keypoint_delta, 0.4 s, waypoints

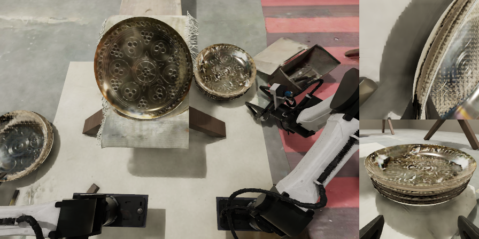R 294 649 346, -71 16 68, 69 -1 72, 94. L -630 662 40, 10 83 54, 19 -55 81, 11. Camera 699, -1 93 36, 100 1 0

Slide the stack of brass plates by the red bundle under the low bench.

R500500500500500500500500500 L496485500503480518509473538
